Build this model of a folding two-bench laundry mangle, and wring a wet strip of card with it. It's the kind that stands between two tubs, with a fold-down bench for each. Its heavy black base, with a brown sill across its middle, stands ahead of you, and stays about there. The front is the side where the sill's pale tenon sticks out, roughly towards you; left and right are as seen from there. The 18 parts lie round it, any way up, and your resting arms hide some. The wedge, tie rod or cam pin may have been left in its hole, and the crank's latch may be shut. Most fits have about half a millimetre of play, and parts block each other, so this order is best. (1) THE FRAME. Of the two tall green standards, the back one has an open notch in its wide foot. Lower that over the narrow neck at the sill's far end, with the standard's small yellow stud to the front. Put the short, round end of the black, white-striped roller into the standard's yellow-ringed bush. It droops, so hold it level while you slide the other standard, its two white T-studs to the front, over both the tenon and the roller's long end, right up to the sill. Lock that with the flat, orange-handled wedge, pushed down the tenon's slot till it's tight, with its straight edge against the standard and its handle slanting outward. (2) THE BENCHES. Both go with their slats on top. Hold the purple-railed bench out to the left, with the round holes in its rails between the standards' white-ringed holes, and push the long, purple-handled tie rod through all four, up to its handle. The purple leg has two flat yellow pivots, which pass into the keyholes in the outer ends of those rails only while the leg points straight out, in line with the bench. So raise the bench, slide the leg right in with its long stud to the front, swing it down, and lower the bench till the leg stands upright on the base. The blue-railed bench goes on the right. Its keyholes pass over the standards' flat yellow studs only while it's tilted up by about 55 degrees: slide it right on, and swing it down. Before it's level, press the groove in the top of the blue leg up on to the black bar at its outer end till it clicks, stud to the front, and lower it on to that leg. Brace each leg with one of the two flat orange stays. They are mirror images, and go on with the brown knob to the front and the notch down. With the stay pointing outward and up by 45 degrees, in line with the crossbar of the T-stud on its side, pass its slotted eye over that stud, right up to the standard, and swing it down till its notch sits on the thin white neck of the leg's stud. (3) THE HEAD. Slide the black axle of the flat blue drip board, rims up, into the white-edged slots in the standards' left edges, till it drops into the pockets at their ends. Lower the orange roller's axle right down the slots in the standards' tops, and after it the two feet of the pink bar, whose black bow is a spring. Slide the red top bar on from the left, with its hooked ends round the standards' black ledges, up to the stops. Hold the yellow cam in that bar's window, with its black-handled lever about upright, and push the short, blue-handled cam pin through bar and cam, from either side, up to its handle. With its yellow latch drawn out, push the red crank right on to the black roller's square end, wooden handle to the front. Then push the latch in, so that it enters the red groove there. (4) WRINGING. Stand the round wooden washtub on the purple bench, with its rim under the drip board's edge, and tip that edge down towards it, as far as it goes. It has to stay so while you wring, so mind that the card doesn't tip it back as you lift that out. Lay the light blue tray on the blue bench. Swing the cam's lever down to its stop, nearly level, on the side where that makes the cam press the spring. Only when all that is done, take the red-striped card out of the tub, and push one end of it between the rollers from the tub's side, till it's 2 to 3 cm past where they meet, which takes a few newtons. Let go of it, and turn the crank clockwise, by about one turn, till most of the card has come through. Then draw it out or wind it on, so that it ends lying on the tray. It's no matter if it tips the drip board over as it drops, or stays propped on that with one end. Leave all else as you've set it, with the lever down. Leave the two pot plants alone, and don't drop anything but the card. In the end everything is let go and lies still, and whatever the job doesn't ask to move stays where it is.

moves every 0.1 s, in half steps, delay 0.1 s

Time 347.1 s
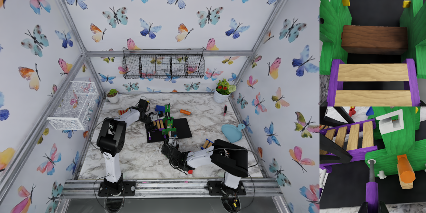C551 R510708349472542587593534513013 L497706375562578509516498401083

R496502504508506504490 L502498500502508500490
R496500504508504504490
R496500504506504504490
R498500504506504504490
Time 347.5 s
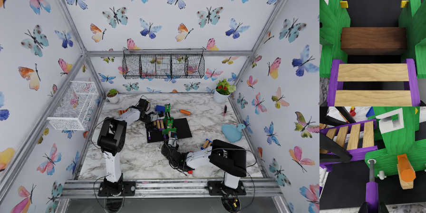C551 R510708349473540588593534513013 L497706375563578508513499401083

hold
R498498504
R498496502
R498496502
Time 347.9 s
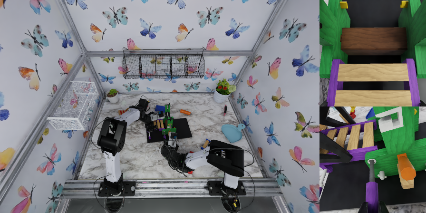C551 R509709349474538589593535513013 L497706375563578508513499401083

R500496502
R498496502
R498496502
R498496502
R498496502
R498496502
R498496502
R498496502
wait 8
R498498504498500500490 L500498496
R498498504 L498498494
R498498506 L498498494
R496498508 L498498494
R496498508 L500498494
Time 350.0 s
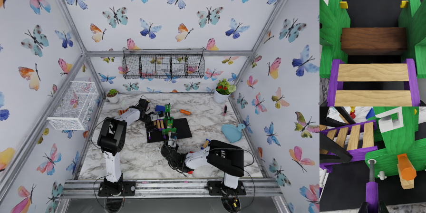C551 R509709349474538589593535512012 L497706375563578508513499401083

R494498510 L500498494
R493498512 L500498494
R493500514 L498498494
R494500510 L498498494
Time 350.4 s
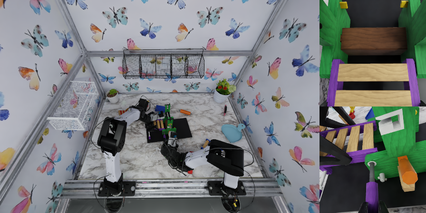C551 R509708350474538589593535512013 L497706375563578508512500401083

R496500506 L498498494
R496500504 L498498494
R496500502 L498498494
R496500502 L500498494
R496500502 L498498494
R496500502 L498500494
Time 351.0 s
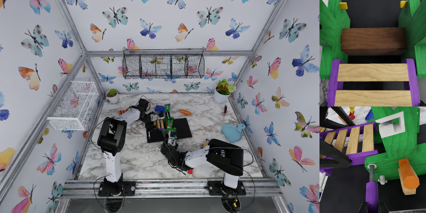C551 R509708351474539589593535512013 L497706375563577508512500401083

R496500502 L498500494
R496500500 L498500494
R496500500 L498500494
R496500498 L498500494
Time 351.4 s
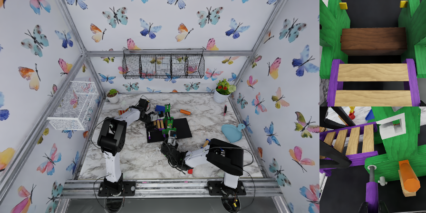C551 R509708351474539588593535512013 L497706375563577508512500401083

R496500498 L500500494
L498500494
L500500494
L500500494
L500500494
L500500496
L498500496
L498500496
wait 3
R500500504
R500500508
R500500510
R498500510
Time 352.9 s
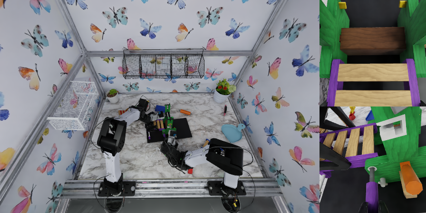C551 R509708352474539588593535512013 L497706375563577507512500401083

R496500510
R495500512
R497500514
R497500514
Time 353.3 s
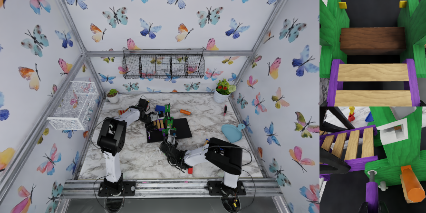C551 R508708353474538589593535512013 L497706375563577507512500401083

R497500514
R497500514
R497500512
R498500510
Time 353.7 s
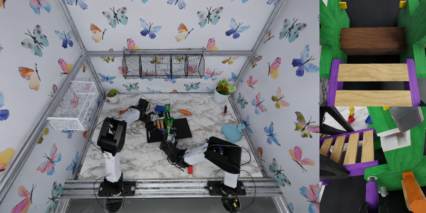C551 R508708355474538589593535512013 L497706375563577507512500401083

R498500508
R498500508
R498500506
R498500504
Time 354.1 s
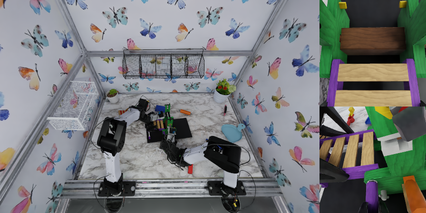C551 R508708356474538589593535512013 L497706375563577507512500401083

hold
hold
hold
R498500504
R498500506
R498500504
R498500504
hold
R498500502
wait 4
R498500502500500500514
R500500502500500500510
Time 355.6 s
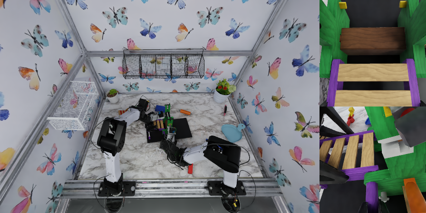C551 R508708357474538589593534512013 L497706375563577507512500401083

R500500502500500500508
R506506498
R515502483500504496500
R522496467498506494500
R530490453498506494500
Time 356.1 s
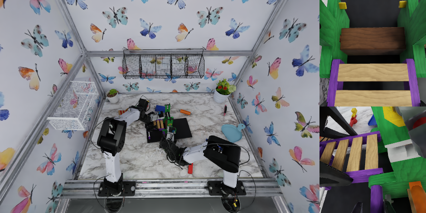C551 R507708357473538588592536513023 L497706375563577507512500401083

R535484440498506494500
R535482438498504496500
R530490449498504494500
R542504460496508490500
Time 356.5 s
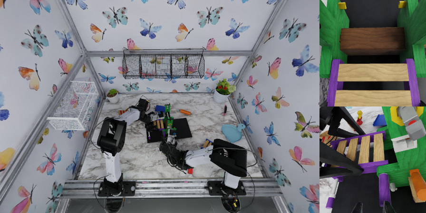C551 R506702350470536588591539515023 L497706375563577507512500401083

R552518468497510484500
R553520470497510482500
R549516472497510484500
R547514476497510484500
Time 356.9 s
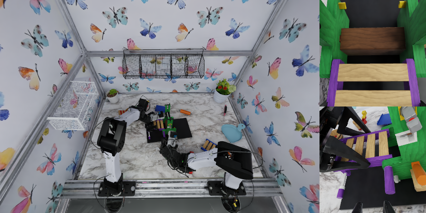C551 R506701347469536588590540516023 L497706375563577507512500401083

R549514476499510484500
R549516476499508484500
R549518480499508482500
R547520486499510482500
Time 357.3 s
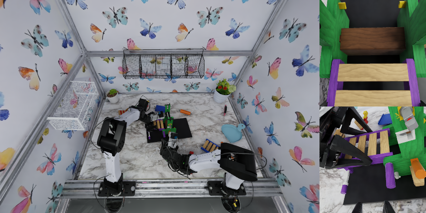C551 R507699344468536588590541516023 L497706375563577507512500401083

R545520490499510484500
R545522490499510484500
R544522492499510484500
R544522492499508484500
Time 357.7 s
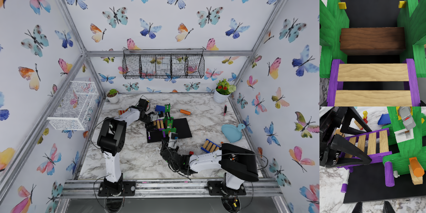C551 R507699343468536588590541516023 L497706375563577507512500401083

R538518494499508484500
R524514495499506488500
R512508499498504492500
R506506498
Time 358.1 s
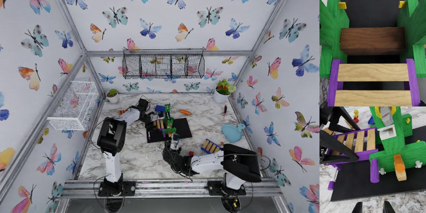C551 R512701342474538589593535512023 L497706375563577507512500401083

hold
hold
R496498502
R496496502
